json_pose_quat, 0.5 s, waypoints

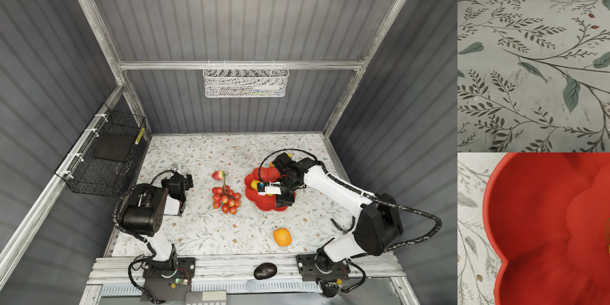R 231 -148 117, 0 18 -98, 99 -11 -2, 58. L 394 329 57, 87 28 -41, 26 -96 -11, 96. Camera -126 70 876, 64 -1 -77, -2 -100 0
{"right": {"position": [0.231, -0.148, 0.117], "rotation": [0.068, -0.742, -0.664, -0.061], "gripper": 0.058}, "left": {"position": [0.394, 0.329, 0.057], "rotation": [0.118, -0.835, -0.083, -0.531], "gripper": 0.096}}

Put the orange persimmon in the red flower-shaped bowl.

{"right": {"position": [0.106, -0.182, 0.118], "rotation": [0.121, -0.590, -0.794, -0.088], "gripper": 0.096}}
